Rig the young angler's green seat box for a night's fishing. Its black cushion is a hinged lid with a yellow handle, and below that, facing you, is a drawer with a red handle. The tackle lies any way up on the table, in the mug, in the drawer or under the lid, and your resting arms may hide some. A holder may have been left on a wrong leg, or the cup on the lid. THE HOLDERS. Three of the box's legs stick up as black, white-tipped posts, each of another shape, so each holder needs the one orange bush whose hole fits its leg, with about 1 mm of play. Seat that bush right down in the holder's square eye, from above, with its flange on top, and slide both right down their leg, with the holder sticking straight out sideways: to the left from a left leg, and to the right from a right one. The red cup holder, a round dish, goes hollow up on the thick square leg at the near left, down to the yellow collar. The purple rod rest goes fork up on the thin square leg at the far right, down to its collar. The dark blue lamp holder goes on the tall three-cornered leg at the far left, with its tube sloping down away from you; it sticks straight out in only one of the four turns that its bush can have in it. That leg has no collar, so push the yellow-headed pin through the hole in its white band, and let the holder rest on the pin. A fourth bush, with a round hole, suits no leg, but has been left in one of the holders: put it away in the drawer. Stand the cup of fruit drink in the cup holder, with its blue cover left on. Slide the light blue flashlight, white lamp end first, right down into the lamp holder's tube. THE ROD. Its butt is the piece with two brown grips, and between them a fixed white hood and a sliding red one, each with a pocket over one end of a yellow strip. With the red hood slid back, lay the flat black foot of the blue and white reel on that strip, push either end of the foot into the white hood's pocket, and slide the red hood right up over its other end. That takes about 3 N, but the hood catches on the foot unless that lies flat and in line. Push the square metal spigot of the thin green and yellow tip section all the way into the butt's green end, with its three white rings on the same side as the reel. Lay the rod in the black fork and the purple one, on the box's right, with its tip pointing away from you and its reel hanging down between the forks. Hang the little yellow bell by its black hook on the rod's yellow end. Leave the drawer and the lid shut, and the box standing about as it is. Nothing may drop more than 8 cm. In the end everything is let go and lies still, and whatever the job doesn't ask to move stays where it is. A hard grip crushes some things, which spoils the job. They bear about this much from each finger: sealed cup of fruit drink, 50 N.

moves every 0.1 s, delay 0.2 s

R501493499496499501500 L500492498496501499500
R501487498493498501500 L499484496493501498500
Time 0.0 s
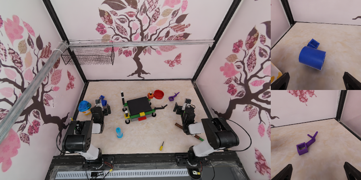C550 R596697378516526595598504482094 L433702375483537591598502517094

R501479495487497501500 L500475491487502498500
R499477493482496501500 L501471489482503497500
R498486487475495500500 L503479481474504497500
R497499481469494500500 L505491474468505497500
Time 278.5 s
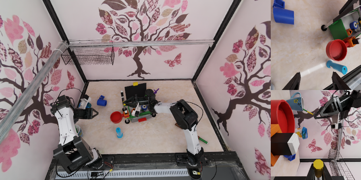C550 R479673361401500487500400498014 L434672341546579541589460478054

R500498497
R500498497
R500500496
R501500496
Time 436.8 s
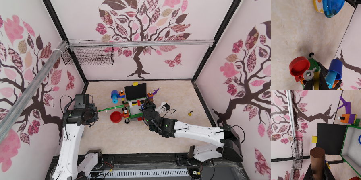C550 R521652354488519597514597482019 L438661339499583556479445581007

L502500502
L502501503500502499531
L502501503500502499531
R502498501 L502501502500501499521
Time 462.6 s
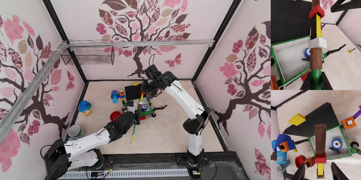C550 R516652373464584540590543491049 L508672344546541578588469464015

R509500496499500497500 L497497497498504501490
R507501497 L496494494496507502490
R507500499 L496496489492514504490
R506499500 L496499486490518506490
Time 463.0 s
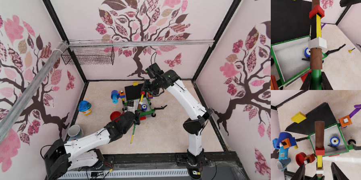C550 R518649371464585539590542490049 L508672344547542578588469464015

R505499500 L498507481487522508490
R505499499 L501515477484525509490
R504499500 L502519473481527508490
R504499500 L503520471480527507490
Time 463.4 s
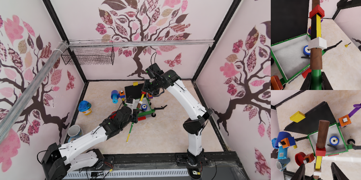C550 R518649371465585539590542491049 L506669343554549568584468456015

R504510504496505500520 L505517468479528504490
R504521508491510499520 L506514466479528502490
R505528509487515500511 L506507465479527498490
R505533509483519500500 L506502464479527496490
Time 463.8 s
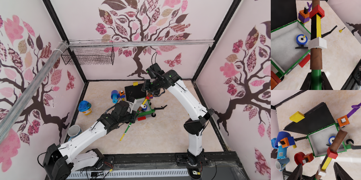C550 R519649370465585539591541491058 L506671340562560550577464447015

R503537508481522501500 L507498463479526493490
R501538507480523502500 L508495463479525491490
R501536504480523502500 L508490464480524488490
R500535503479524503500 L509486466480523486490
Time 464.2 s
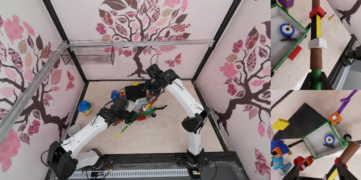C550 R523656373472590533587538470068 L507671334573565522562451439015

R499535502479524503500 L508485470482520486490
R500536501478524503500 L507486472484518486490
R500536500478524503500 L504490476488513490490
R500536500478524503500 L501493480491510493490
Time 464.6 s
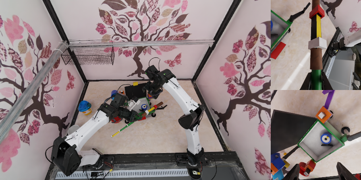C550 R525664374477594524577533446068 L510667329581558500546436439015

R500536499478524503500 L500495484494507495490
R499536499478523503500 L500497487495506496490
R497536497478523503500 L499498488495505496490
R495536496477523503500 L499499489495505497490
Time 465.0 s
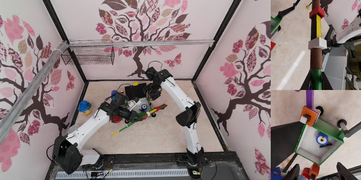C550 R526672374479597513563523426068 L510665327584554493540431439015

R494536494479520502500 L499499490495504497490
R494535494480517502500 L499500492496503498490
R495532493483514501500 L499501495497502499490
R495530494484512500500 L499502497
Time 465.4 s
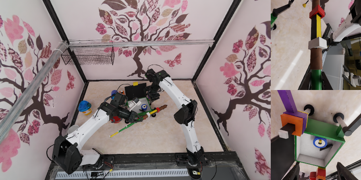C550 R526679374478597502546512412068 L510665325585552489536428440015

R494530495488508500500 L500503499
R492528496491506500500 L500503500
R492525497493504501500 L500503500
R491519498496503502500 L500502500
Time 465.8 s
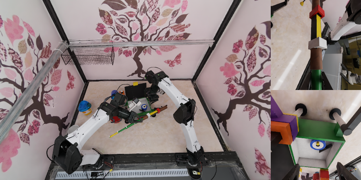C550 R526684373477597495538505408068 L510664324585551487534427441015

R489515498497502502500 L500502500
R490511497498502502500
R492505497498502502500 L500502500
R493503496498501502500
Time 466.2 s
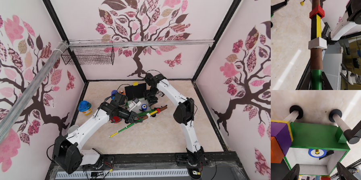C550 R526690373478597493536502407068 L510664324585551486534427441015

R494500495498501502500
R494500494497501502500
R495500493497501501500
R495500494
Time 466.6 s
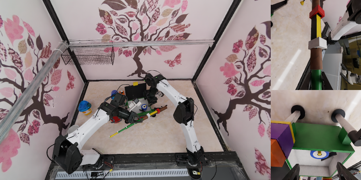C550 R525691374477597494536503407068 L510665324585551486534427441015

R496500495
R498500496
R500500498
hold
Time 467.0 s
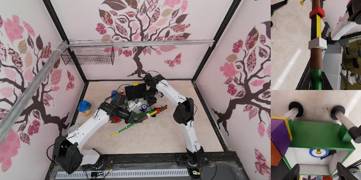C550 R523691373476597493535502406068 L510665324585551486534427441015

hold
hold
hold
hold
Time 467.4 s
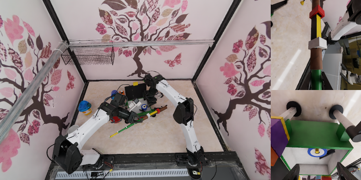C550 R523691372476597492535501406068 L510665324585551486534427441015

hold
hold
R500502500
R501502500
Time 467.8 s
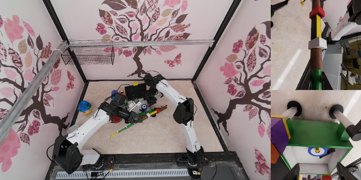C550 R523690372476597492535501406068 L510665324585551487535427441015

R495511499502497496493
R490518497503495492493
R489518497503495492500
R492524499502497493500
R498527504501499494500
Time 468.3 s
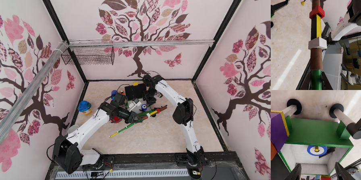C550 R521691371478597493538502407062 L510665324585551487535427441015

R501528506501501495500
R502528505500501495500
R502527505500501495500
R502522504500501496500
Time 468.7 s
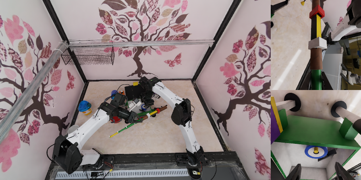C550 R519695370482598494540502408062 L510665324585551487535427441015

R501523503500501496500
R501524502499500496500
R500524502499500497500
R500523502
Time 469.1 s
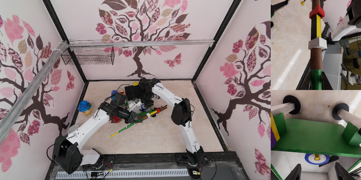C550 R520697370483598494540502408062 L510665324585551487535427441015

R501522501499500497500
R501519501499500497500
R501516501
R501515500499500497500
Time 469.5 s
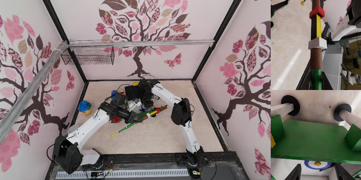C550 R519699371483598495540502408062 L510665324585551487535427441015

R501515500499500497500
R502515500499500497500
R502514500499500497500
R502510500
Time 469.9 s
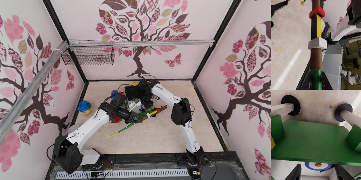C550 R519700371483598495540502408062 L510665324585551487535427441015

R500505501
hold
hold
hold
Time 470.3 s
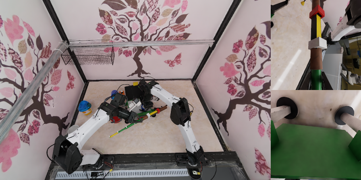C550 R520704371485599494540500408062 L510665324585551487535427441015

R500499500500500500460
R500499500500500500460
R500499500500500500460
R500499500500500500460
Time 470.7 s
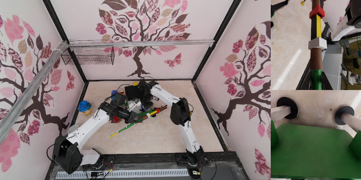C550 R520704371486599494540500408047 L510665324585551487535427441015

R500499500500500500460
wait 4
R500486499
R501474499
R501459498503500503490
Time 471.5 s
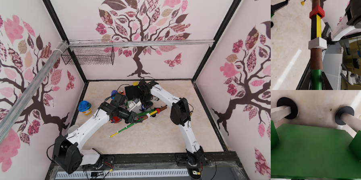C550 R520704371486599494540500408047 L510665324585551487535427441015

R503450496505500505490
R505450492510498506490
R505442492516495508490
R506430489523492507490
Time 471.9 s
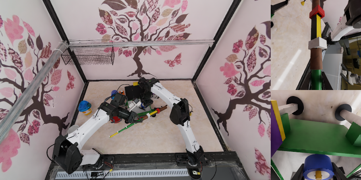C550 R519697372484599496540502408047 L510665324585551487535427441015

R505425489527489506490
R506429489529487503490
R508435490529487500490
R510440491529487499490
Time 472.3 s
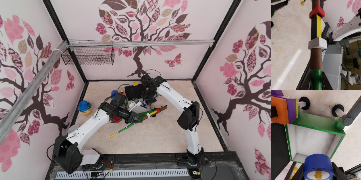C550 R521679367480597511545520413047 L510665324585551487535427441015

R511442491529487498490
R512444491529487498490
R511444492530487499490
R511447492531487499490
